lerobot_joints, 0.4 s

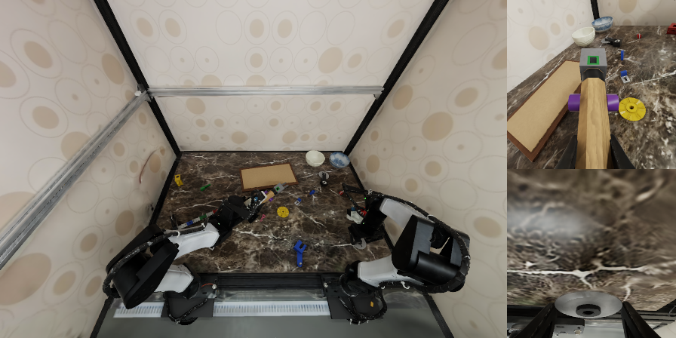R joints -25 87 48 -64 8 -31, 152 -399 48, -27 -2 -96, 10 -100 -1, 60. L joints -40 84 28 33 7 18, 297 31 138, 63 -68 -37, -77 -59 -24, 28. Camera -55 64 799, 63 -1 -77, -1 -100 0
{"right_j1.pos": -25.3, "right_j2.pos": 87.3, "right_j3.pos": 47.6, "right_j4.pos": -63.5, "right_j5.pos": 8.4, "right_j6.pos": -30.7, "right_grip.pos": 63, "left_j1.pos": -40.0, "left_j2.pos": 83.5, "left_j3.pos": 28.2, "left_j4.pos": 33.1, "left_j5.pos": 6.7, "left_j6.pos": 17.9, "left_grip.pos": 29}

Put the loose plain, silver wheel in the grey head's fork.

{"right_j1.pos": -25.2, "right_j2.pos": 86.7, "right_j3.pos": 48.8, "right_j4.pos": -65.4, "right_j5.pos": 8.4, "right_j6.pos": -30.8, "right_grip.pos": 58, "left_j1.pos": -40.0, "left_j2.pos": 83.5, "left_j3.pos": 28.2, "left_j4.pos": 33.1, "left_j5.pos": 6.7, "left_j6.pos": 17.9, "left_grip.pos": 0}
